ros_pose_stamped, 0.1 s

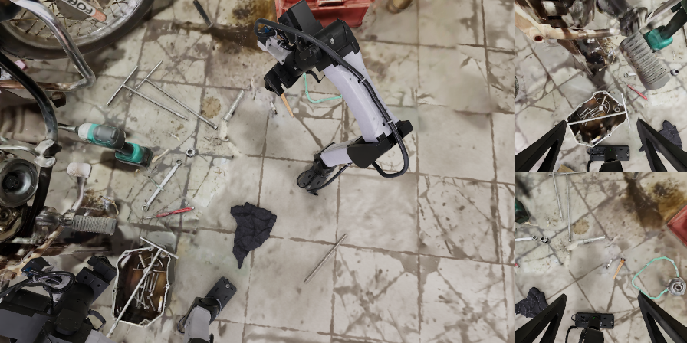R 271 -350 299, 45 2 -90, 1 -100 -1, 92. L 279 353 305, 47 -1 -88, -1 -100 1, 92. Camera 45 11 964, 14 -16 -98, -77 -64 0
right_pose: {position: {x: 0.2714, y: -0.3499, z: 0.2986}, orientation: {x: -0.973, y: -0.005, z: -0.229, w: 0.009}}
right_gripper: {position: 0.0918}
left_pose: {position: {x: 0.2793, y: 0.3533, z: 0.3053}, orientation: {x: 0.970, y: -0.004, z: 0.244, w: 0.004}}
left_gripper: {position: 0.0918}

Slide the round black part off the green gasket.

right_pose: {position: {x: 0.2686, y: -0.3603, z: 0.2928}, orientation: {x: -0.974, y: 0.014, z: -0.227, w: 0.007}}
left_pose: {position: {x: 0.2762, y: 0.3539, z: 0.3013}, orientation: {x: 0.971, y: -0.025, z: 0.239, w: 0.004}}
left_gripper: {position: 0.0522}
